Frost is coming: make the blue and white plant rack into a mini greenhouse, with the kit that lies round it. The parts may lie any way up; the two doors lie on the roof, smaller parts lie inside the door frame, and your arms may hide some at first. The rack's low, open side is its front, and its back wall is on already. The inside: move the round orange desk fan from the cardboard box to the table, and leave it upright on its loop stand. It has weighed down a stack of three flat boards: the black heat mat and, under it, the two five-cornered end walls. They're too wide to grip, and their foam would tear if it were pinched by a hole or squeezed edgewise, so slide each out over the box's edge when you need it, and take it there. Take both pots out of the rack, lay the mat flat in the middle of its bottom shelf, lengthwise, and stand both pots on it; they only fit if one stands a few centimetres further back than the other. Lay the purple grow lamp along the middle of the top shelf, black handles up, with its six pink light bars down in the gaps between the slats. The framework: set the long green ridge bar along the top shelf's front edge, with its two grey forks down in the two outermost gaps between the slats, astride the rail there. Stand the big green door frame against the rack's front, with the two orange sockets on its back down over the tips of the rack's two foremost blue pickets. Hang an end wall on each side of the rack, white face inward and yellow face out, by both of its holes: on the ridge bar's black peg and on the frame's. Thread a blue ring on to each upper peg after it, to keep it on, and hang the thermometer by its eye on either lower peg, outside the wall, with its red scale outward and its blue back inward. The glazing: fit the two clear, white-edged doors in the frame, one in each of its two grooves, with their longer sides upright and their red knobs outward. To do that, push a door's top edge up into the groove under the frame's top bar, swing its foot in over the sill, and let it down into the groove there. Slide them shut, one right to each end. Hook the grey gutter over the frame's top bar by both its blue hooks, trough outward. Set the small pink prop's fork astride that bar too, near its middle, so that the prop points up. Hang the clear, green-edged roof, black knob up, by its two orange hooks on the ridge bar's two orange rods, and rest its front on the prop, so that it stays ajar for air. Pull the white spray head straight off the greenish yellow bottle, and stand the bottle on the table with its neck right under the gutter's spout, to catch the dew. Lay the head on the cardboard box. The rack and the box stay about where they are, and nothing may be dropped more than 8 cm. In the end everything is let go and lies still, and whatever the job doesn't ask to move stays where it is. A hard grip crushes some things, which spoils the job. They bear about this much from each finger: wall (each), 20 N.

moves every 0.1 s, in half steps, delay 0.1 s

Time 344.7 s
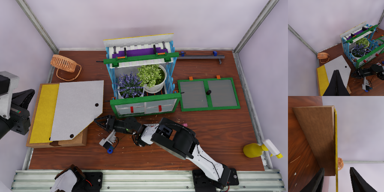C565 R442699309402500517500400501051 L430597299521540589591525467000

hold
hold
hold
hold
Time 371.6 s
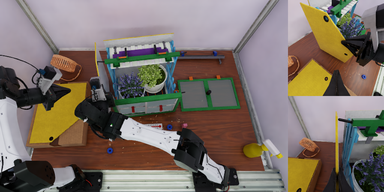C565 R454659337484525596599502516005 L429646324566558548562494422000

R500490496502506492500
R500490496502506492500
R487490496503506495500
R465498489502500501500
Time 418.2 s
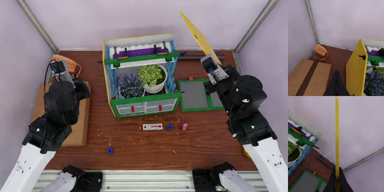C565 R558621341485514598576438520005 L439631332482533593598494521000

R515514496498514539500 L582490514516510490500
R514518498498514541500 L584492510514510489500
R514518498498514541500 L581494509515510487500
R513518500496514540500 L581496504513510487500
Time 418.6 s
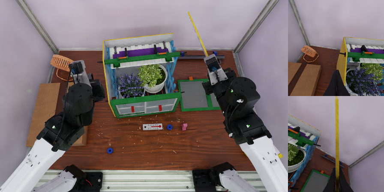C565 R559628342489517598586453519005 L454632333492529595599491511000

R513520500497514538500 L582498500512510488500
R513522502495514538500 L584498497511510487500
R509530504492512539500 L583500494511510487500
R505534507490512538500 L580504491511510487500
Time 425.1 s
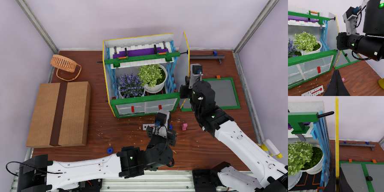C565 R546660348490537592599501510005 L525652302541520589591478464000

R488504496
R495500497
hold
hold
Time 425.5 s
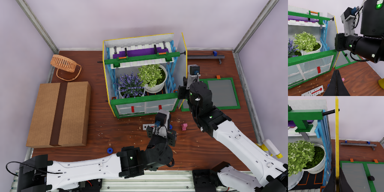C565 R544661348490537592599501510005 L525652302541520589591478464000

hold
R489500499
R485500499
R483500498499502502500
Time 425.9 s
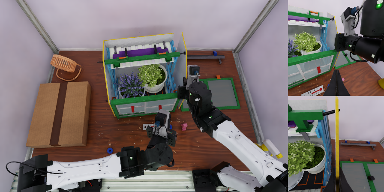C565 R544661348490537592599501510005 L525652302541520589591478464000

R485500499
R485500499
R485502499500500500500
R485502499
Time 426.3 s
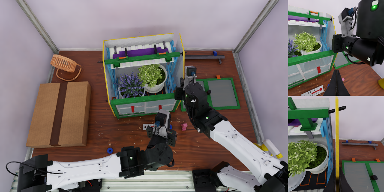C565 R541662348490537593600502510005 L525652302541520589591478464000

R489502499
R494500499
hold
hold
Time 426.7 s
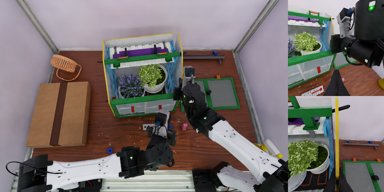C565 R539662347491536593600501510005 L525652302541520589591478464000

hold
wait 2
R497500501498498499517
R497500501498498499517
R497500501498498499511
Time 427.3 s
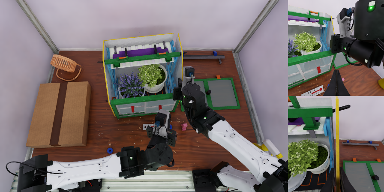C565 R539662347491536593600501509015 L525652302541520589591478464000

hold
hold
R499504497
hold
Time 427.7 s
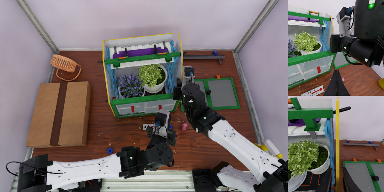C565 R539662348490536593600501510021 L525652302541520589591478464000

hold
hold
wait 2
R506500487498500499500 L481524493492496503540
R511500472495502497500 L462546486484492505540
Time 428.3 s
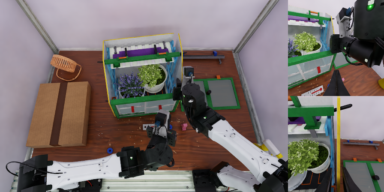C565 R539662347490537592599501510021 L525653302541521589591478464007

R512500470495502497500 L459548484482490505532
R514492462 L448538483483488503507
R518490460499506497500 L444526483485486499500
R519492452499508497500 L436526482487486500500
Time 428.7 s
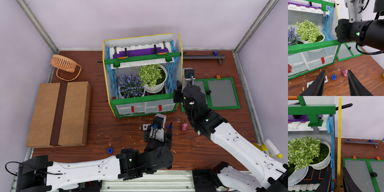C565 R539661344489539591599501512021 L521662299538531587592480467045

R523496449497508496500 L432528480486486502500
R531504446495512497500 L428532478485484504500
R538512445495516497500 L425536476485482504500
R534526441492514498525 L423538475487482505500
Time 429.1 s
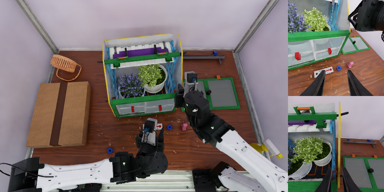C565 R539657337489538592599501511021 L513668294534540585594479472045

R531536437490512497525 L423540475486484506500
R529540436487512498513 L422536477487484505500
R527542437487512498500 L424532478487484505500
R519554438487510500500 L422536473485484504500
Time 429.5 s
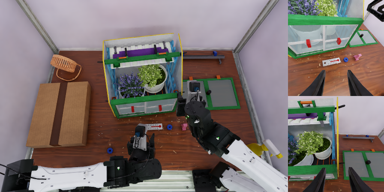C565 R540658327490541591599503510045 L504676290528548583596481478045

R515568438484508501500 L419542469484484505500
R510578438481506502500 L417548466481484506500
R515560456486506502500 L434534476484488505500
R511558461489508504500 L433534478484484505500
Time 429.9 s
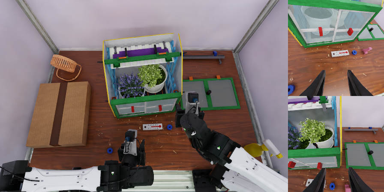C565 R539666318487548587599506511045 L494683284523556580597482485045

R505562462490508506500 L429536476482482505500
R497572456488506507500 L419546469479480507500
R507558468491508505500 L433534478484484505500
R507558472491512505500 L431534477485482508500
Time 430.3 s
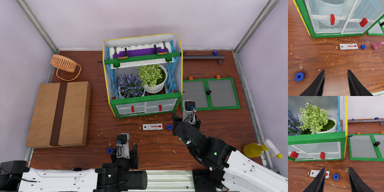C565 R536674311484553583599511512045 L486689280517564575598483493045

R503564470492512503500 L427536473485480508500
R498578463490512502500 L418544468481478511500
R500590464488512496500 L413546468482476514500
R503590468491514496500 L413544468483476516500
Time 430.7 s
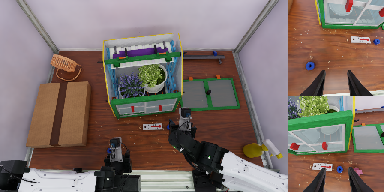C565 R533683306483557580598514512045 L477696276509571570599486502045

R503586472492516494500 L419540469485480517500
R506562483497514496500 L435528479490484515500
R512550490498514495500 L446520487496488513500
R519542494502512492500 L457512492500492513500
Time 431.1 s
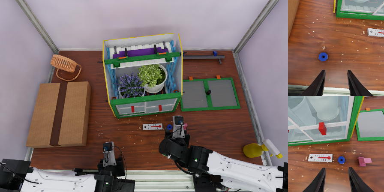C565 R530695300486564576599511509045 L468703271500577564599491511045

R520546492502510487500 L460510496500496513500
R521544493500508487500 L462506499502496514500
R522536495502508487500 L466504501503498513500
R521530497504508488500 L470500501503498513500
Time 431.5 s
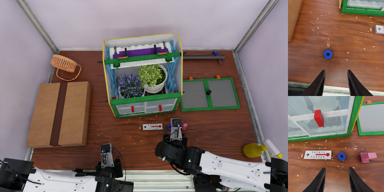C565 R530701299490567574599508506045 L466705269498578563599493512045

R522528495504506488500 L470500501503498513500
R524526496504506488500 L472500502503498513500
R523524498504506488500 L470500501503500513500
R526526497504506488500 L470500503503500513500
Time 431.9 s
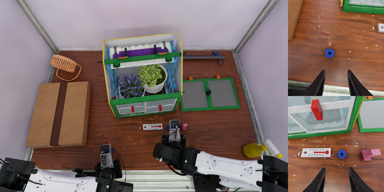C565 R529704298492568573600506506045 L465706268497578562599494513045

R525522499505506489500 L471498504503500513500
R524514501507504490500 L475496505504498511500
R526510502506504492500 L477494506504498511500
R528508503506504492500 L477494506504498511500
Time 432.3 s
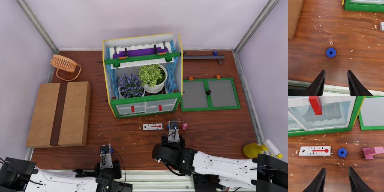C565 R529706297493569572600505506045 L464707268496578562599495513045

R528508503507506490500 L477492506504500511500
R528508503507504490500 L479494505505500509500
R523506503504504491500 L487494505504500506500
R517504502504502493500 L491496505
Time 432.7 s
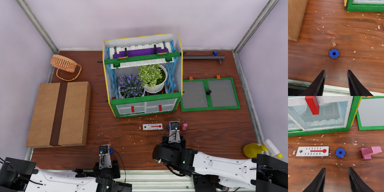C565 R531707297495567574600503505045 L462706268493578563599499513045

R508500502 L498496504
R506500501 L501496503
R504502500 L503498504
L504498502
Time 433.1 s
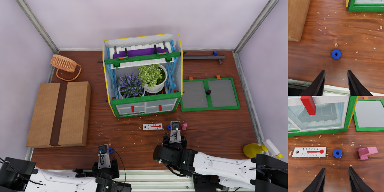C565 R532707298496566575600501504045 L461706269492577563599500513045

L504498502
L504498502
L504498502
hold
hold
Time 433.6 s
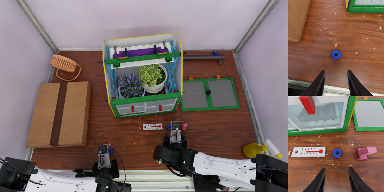C565 R532707298497566575600500504045 L461706269492577563599500513045

L514516520501488494500
L523528534501480489500
L525532535499480488500
L518532531500488491500
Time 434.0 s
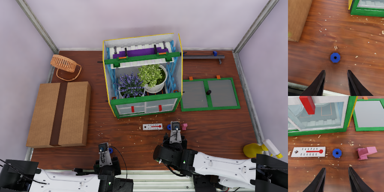C565 R532707298497566575600500504045 L461708272488577563598498520045

L513530529501492494500
L506530529501492498500
L506522523
L505518516500498500500
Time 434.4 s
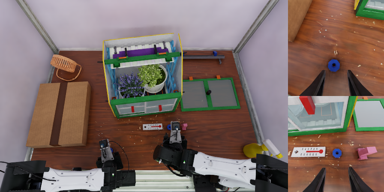C565 R532707298497566575600500504045 L461712276484577562596497528045

L501514512
L495516511499500502500
L492514512498500504500
L492514512498498504500
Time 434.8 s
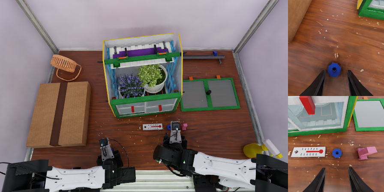C565 R532707298497566575600500504045 L460714278483577562596498529045

L492514512
L494512508
L499508506
L504504504
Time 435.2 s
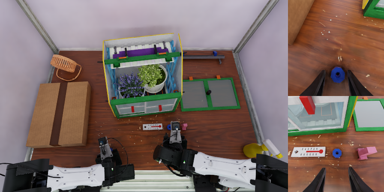C565 R532707298497566575600500504045 L458716279481577561595500530045

L506504505
L504504504
L504504504
L503504504
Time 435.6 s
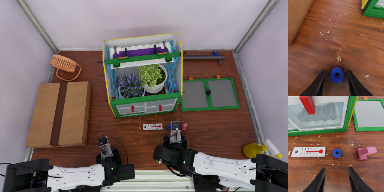C565 R532707297497566575600500504045 L459716279481577561595499530045

hold
hold
hold
hold
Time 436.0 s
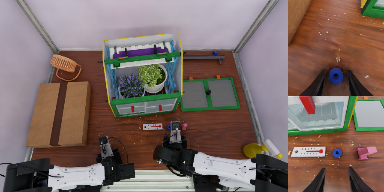C565 R532707297497566575600500504045 L459716280482577561596499530045

L498500499502500501460
L498498499502500501460
L498498499500498500474
L498498499500498500475
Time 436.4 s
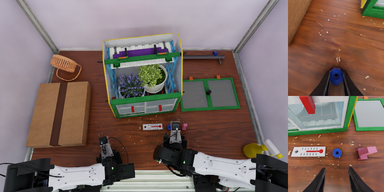C565 R532707297497567575600500504045 L459716280481576562596499529026

L501498498500498500475
L501498498
hold
hold
hold
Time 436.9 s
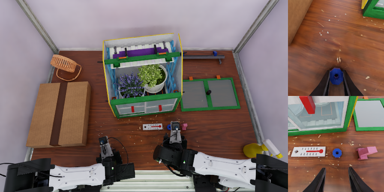C565 R532707297497567575600500504045 L459716280481576562595499530026

hold
hold
L504500500
L504500500
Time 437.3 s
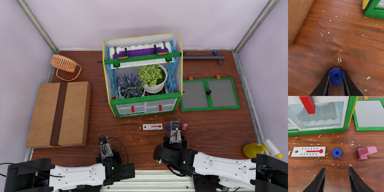C565 R532707297497567575600500504045 L458716280480576562595500531026

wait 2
L489472495496504509490
L476444490491508518490
L496426504487508500490
L515426519481506484490
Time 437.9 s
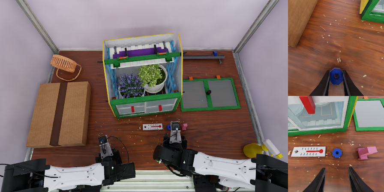C565 R532707297497567575600500504045 L458713280479576562595501530026

L518434536485502472490
L523442545489502468490
L519444547495502464490
L524438552501502458490
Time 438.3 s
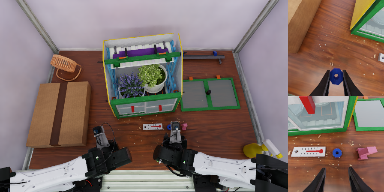C565 R532707297497567575600500504045 L460699287489581558593487535026

L527430554508504453490
L528424556511504450490
L529420554516504450490
L529418554519506449490
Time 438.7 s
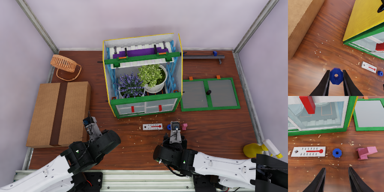C565 R532707297497567575600500504045 L458691294500580559587470540026

L531414551522508446490
L529410550525508445490
L532402549527510444490
L532396552530512443490
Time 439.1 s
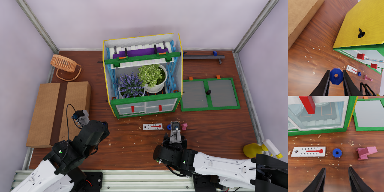C565 R532707297497567575600500504045 L457681301513575565576450542026

L532390553533516443490
L530384553535518442490
L525372557539524443490
L523360562544526443490
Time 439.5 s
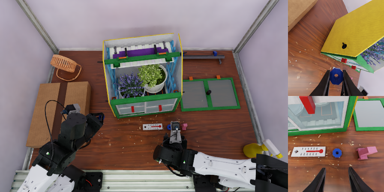C565 R532707297497567575600500504045 L455670308529563572557428540026

L513346578548530448490
L506340588552534450490
L515370565546534465490
L516372566550538471490
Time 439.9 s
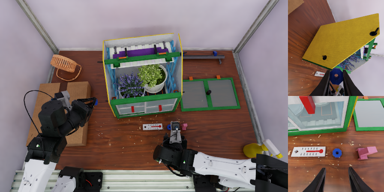C565 R532707297497567575600500504045 L449656321541546579537413532026

L515370570552540472490
L499370580553536475490
L494384575550532480490
L505410554543532485490
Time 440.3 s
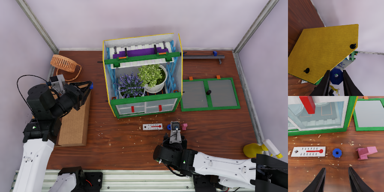C565 R532707297497567575600500504045 L447647334553532578527406520026

L510412529541528489490
L514424525537522494490
L516438521530516497490
L516450521527514500490
